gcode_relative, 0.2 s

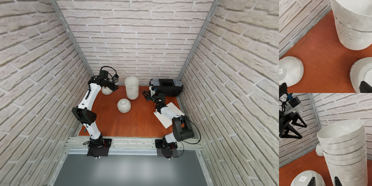R 391 -94 281, 59 81 5, 80 -56 -23, 23. L 472 206 294, 61 -25 -75, -62 -74 -25, 93. Camera -112 -50 877, 64 0 -77, 1 -100 1

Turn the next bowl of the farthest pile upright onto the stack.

T1 G91 G1 X5.2 Y33.6 Z-46.9 A4.0 B9.9 C3.1 S23.8
T2 G91 G1 X-31.2 Y18.3 Z-39.7 A-0.9 B4.8 C-13.2 S93.4
